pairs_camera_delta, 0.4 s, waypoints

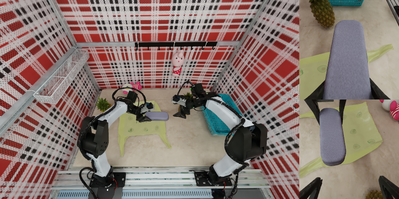R 171 65 735, -70 32 64, 16 -80 57, 94. L 1 118 760, 79 40 47, 1 75 -66, 61. Camera 795, -1 -64 -77

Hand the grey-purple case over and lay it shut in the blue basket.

R: position x=-12 y=+17 z=-11 rotation rx=-5.9 ry=-4.4 rz=-7.1 grip=+1 | L: position x=+0 y=+0 z=+0 rotation rx=+0.5 ry=-0.4 rz=-0.2 grip=-41
